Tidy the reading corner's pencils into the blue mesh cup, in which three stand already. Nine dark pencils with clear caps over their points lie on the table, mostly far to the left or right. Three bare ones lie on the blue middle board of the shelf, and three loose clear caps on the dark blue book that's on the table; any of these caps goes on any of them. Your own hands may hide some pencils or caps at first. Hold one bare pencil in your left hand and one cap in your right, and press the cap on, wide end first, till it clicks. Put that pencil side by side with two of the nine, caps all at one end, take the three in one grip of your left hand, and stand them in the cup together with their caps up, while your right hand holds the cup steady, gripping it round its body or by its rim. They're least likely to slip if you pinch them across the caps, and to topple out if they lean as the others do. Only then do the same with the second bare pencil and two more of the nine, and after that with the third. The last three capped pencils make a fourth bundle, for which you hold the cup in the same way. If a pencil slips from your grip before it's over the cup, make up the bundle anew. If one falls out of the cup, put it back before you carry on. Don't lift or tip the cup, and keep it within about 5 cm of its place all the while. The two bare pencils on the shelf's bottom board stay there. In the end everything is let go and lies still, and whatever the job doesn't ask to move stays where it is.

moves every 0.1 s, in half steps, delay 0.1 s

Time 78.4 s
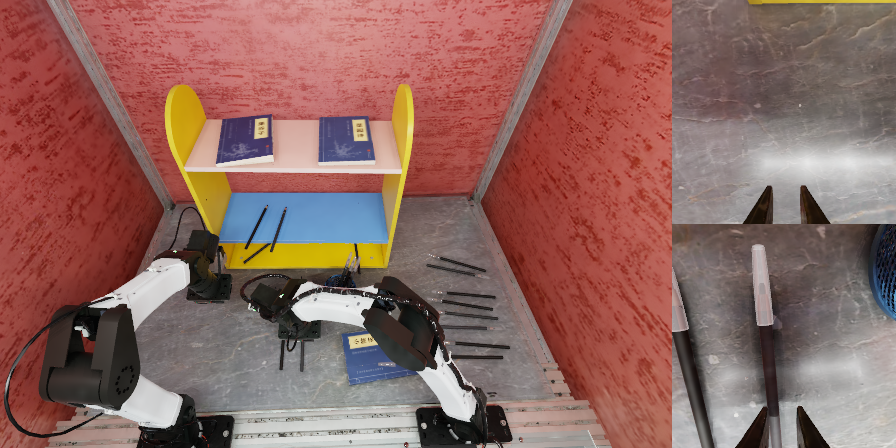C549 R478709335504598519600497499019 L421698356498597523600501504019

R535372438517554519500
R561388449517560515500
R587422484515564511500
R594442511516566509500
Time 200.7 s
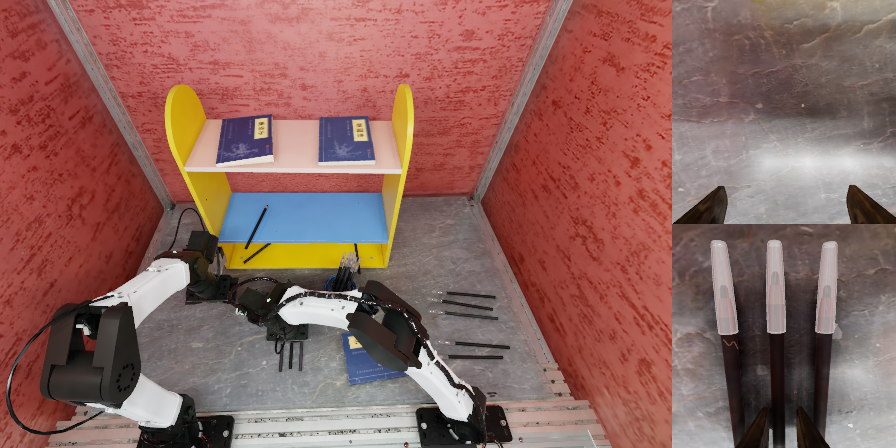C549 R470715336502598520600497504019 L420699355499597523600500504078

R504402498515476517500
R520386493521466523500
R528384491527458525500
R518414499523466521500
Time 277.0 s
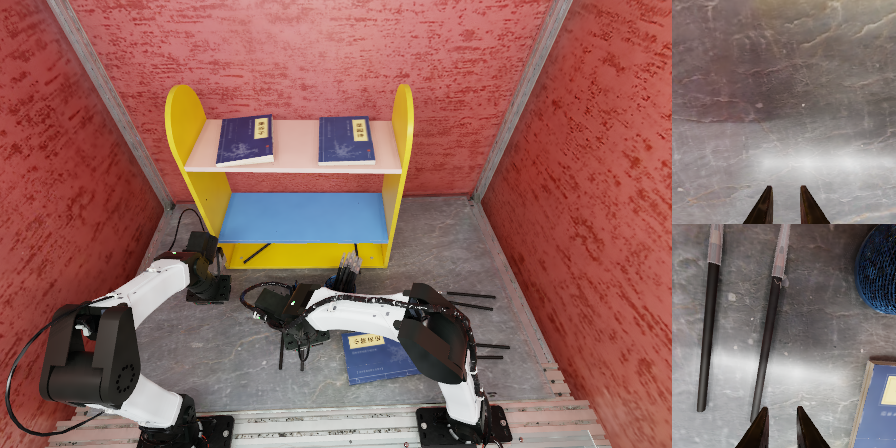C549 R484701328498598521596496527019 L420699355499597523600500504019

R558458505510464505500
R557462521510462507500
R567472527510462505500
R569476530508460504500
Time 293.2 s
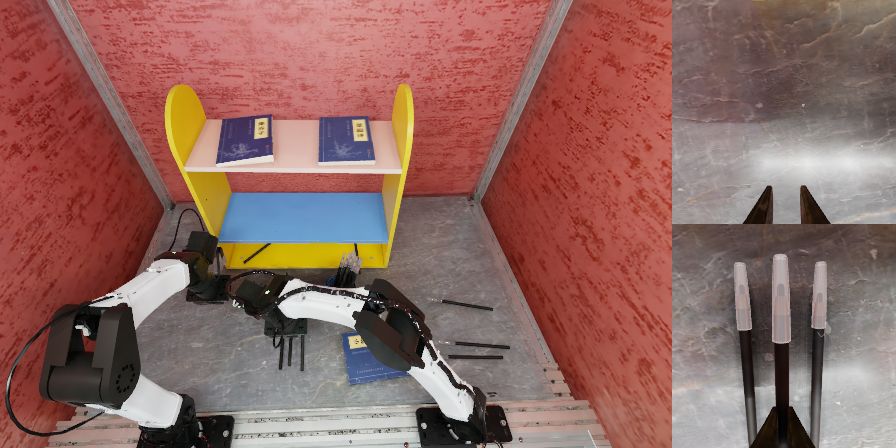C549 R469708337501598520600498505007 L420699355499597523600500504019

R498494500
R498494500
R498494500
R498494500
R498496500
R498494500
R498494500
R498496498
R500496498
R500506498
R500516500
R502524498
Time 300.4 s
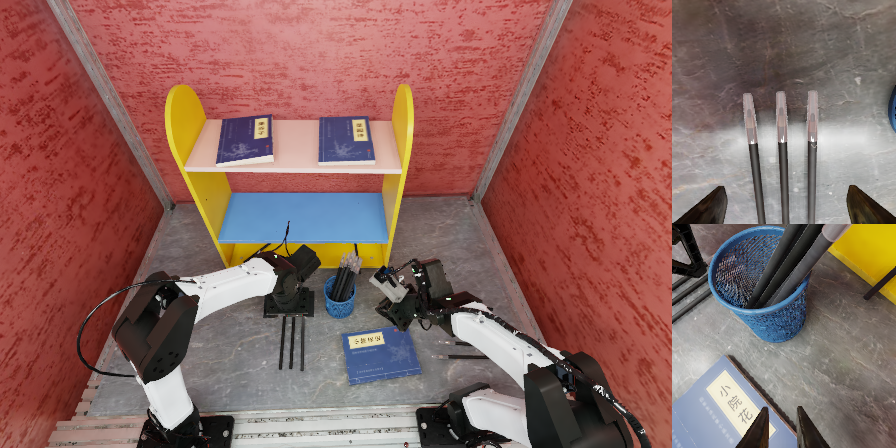C549 R526693346439572533558512581019 L470703346501599512600499503079

R487494523531462522500 L496508492494498504500
R479488515529466520500 L496510492494498504500
R474486509527470519500 L496510492494498504500
R472488507523474517500 L498508494494498504500
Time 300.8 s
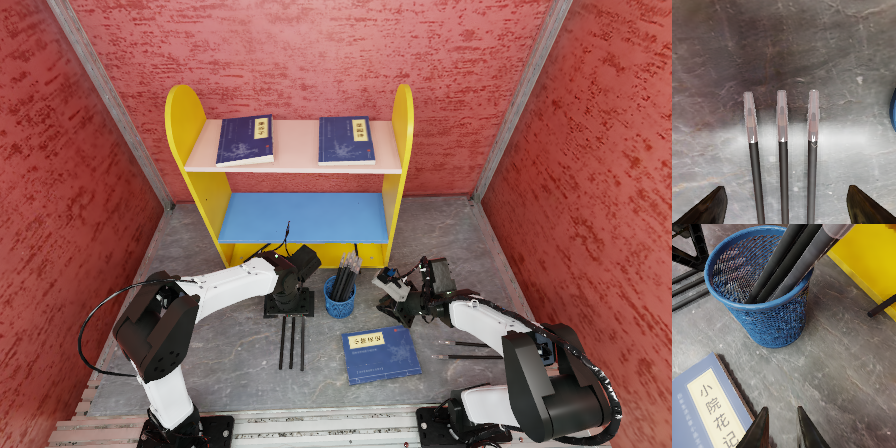C549 R527697350431566529545509589019 L470703346500599511600499504079

R474490507521476517500 L500506496
R476492507519480515500
R478492507519480515500
R480488503517484515500
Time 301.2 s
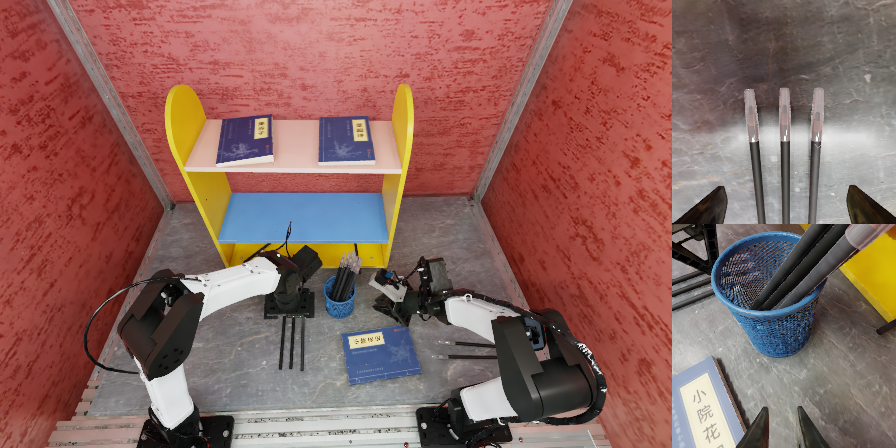C549 R525698352426562526537505593019 L470704346498600509600501505079

R484484499513486513500
R486482497511488513500
R488482497509490511500
R488482497509492511500
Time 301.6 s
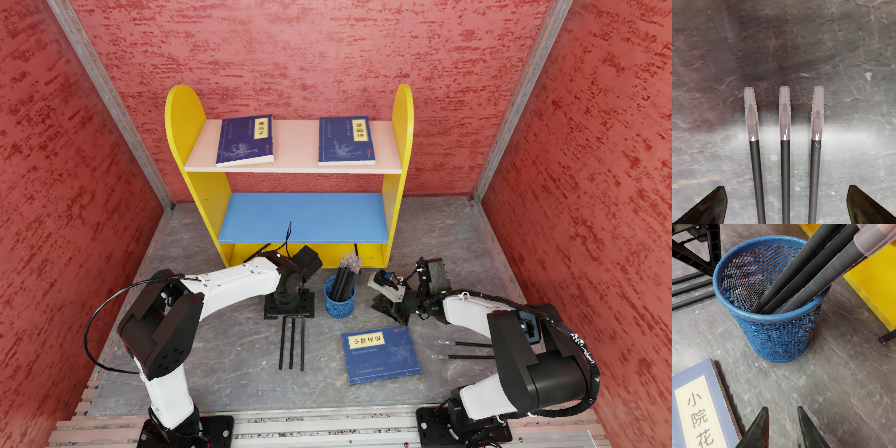C549 R524699352424560525534504594019 L470704345498600508600501505079

R490484497509492511500
R492486498508492508500
R494490498506494506500
R498492500
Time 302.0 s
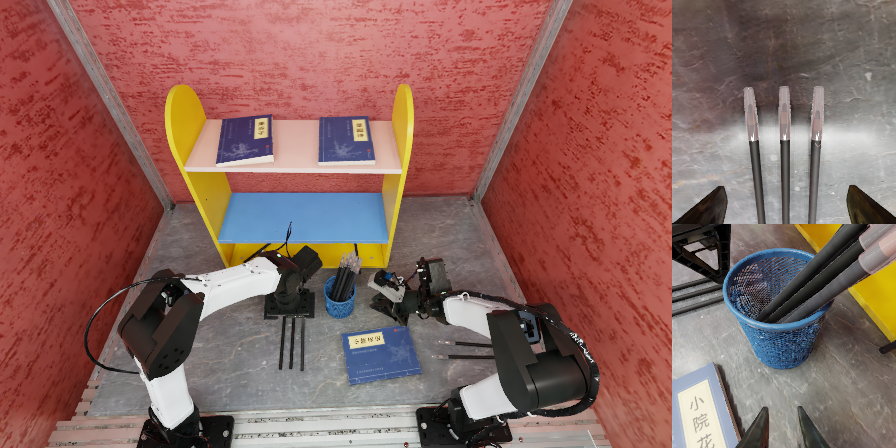C549 R523697352421557524531502595019 L470704345498600508600501505079

R500496500
hold
hold
hold
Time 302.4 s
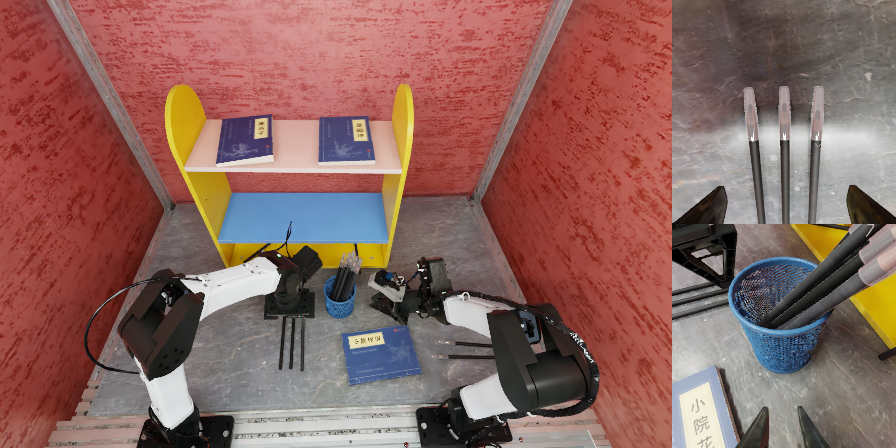C549 R522697352420555524530501596019 L470704346498600508600501505079

R500500500498502500540 L497510514496500500500
R500500500498502500540 L497522528492500500500
R500500500498502500540 L496536540486500499500
R500500500500502498535 L490544548482502499500
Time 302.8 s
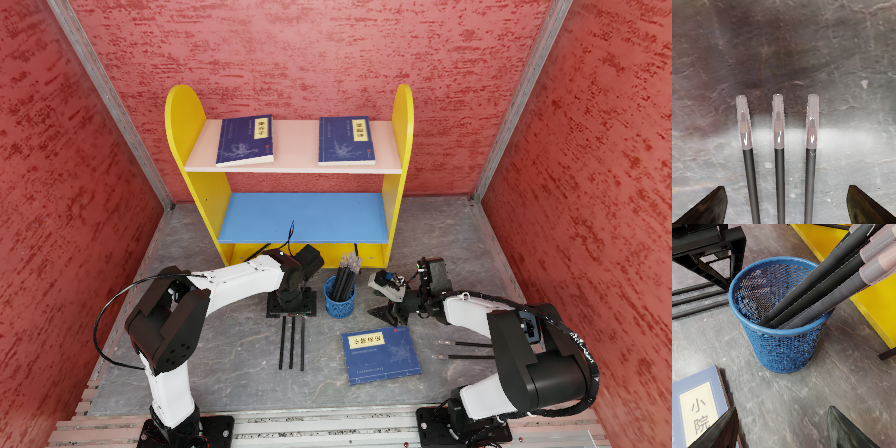C549 R522697352420555524530501596063 L471707348499600506600501505079

R486508503502502504525 L490540536486502499500
R470516508501502510509 L491532520490504499500
R451524518503502514500 L494526504494506498500
R441526523505502518500 L498522502496506498500
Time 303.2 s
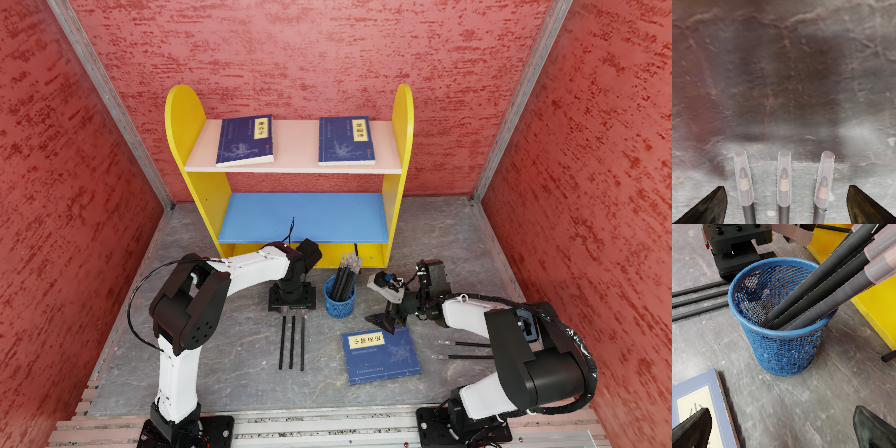C549 R520698352419553525530502595093 L470713353497600499600503507079

R445516525509502518500 L498520504
R452502530513504523500 L496516504
R458490534515506525500 L494510504
R462488530515504525500 L494510502
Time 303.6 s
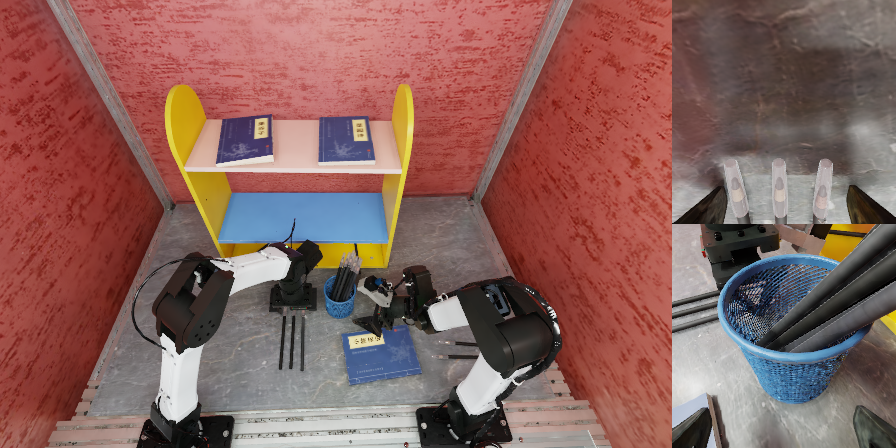C549 R513704353415546524529504596093 L470715354498600499600502505079

R469486522513502521500 L494512502
R471482519513502519500 L494510502
R473484515511500519500 L494510502
R473488511509500516500 L494510500
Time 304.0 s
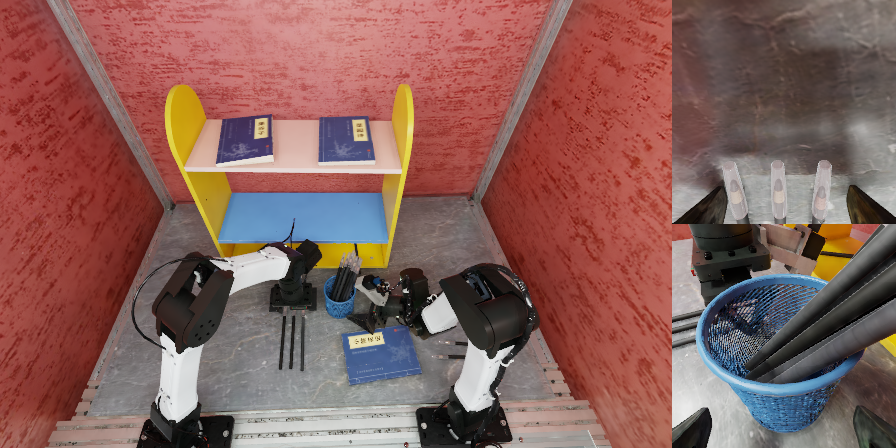C549 R510704356412539528531503595093 L471715354499600498600501505079

R473492511507500516500 L494510500
R474490509507500516500 L494510498
R478490509507500514500 L494508498
R484490507505500510500 L492508496
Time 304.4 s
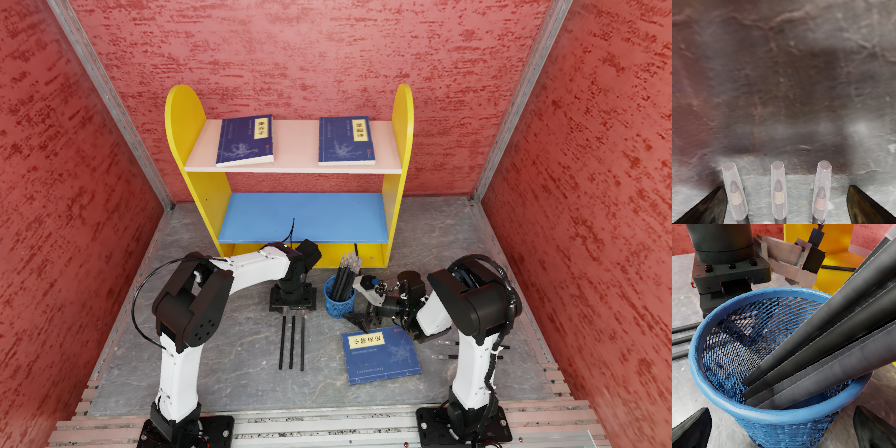C549 R506704357409531528531503595093 L471715354500600498600500504079

R490488505506500506500 L492508496
R492492504504500504500 L492508496
R492496504 L492508496
R492498502 L492508496
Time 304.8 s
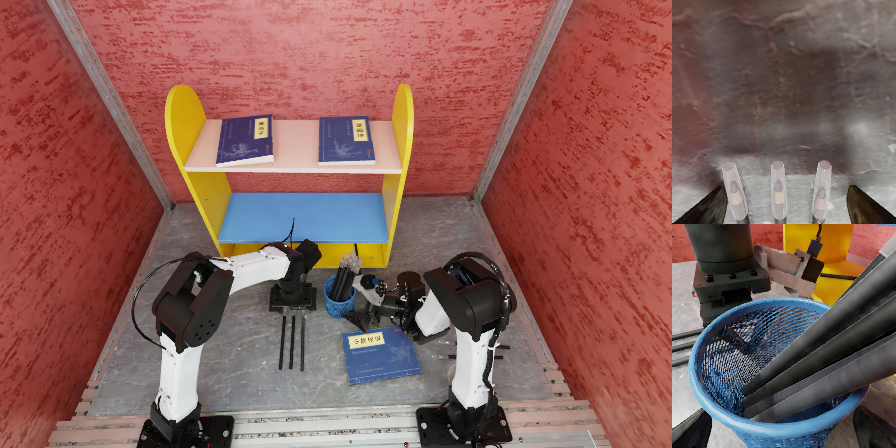C549 R506703357409528529531502595093 L471715354500600498600500504079

R494500502 L492510496
R498502504 L492508496
R500502504 L492508496
R500500506 L492508496
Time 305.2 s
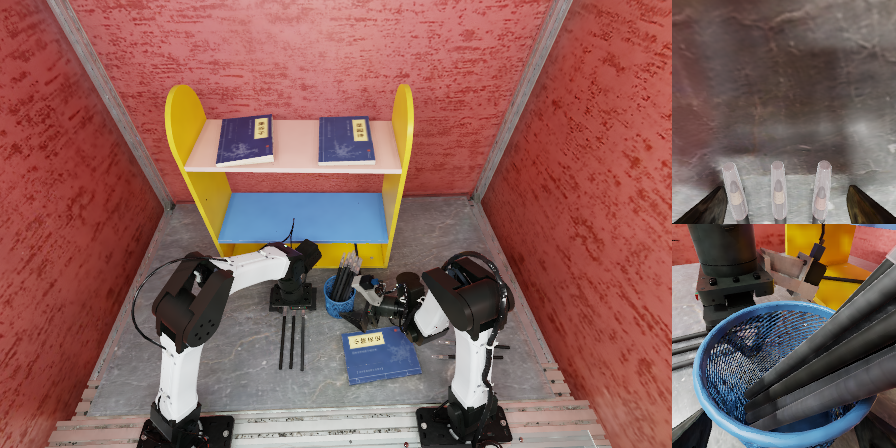C549 R505702357408527529530502595093 L471715354500600498600500504079

R500500506 L492508496
R500498504 L492508496
R500498504 L492508496
R500500504 L492508496
R500500504 L492508496
L492508496
L492508496
